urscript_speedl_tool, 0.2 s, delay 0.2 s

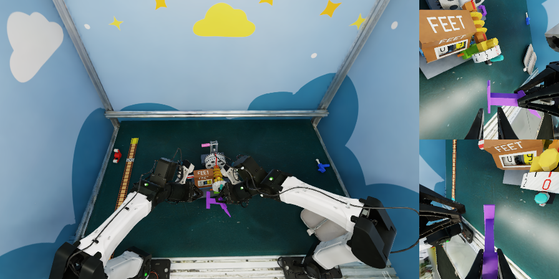R 50 744 317, -68 73 1, 71 66 23, 16. L -30 744 338, 71 67 22, 70 -67 -24, 16. Camera 906, 1 78 63, 100 -2 0

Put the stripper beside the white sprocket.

speedl(in_tool([0.000, 0.000, 0.000, 0.00, 0.00, 0.00]), a=5) # right
rq_move(255) # right
speedl(in_tool([0.051, 0.000, -0.040, 0.06, 0.16, 0.69]), a=5) # left
rq_move(212) # left
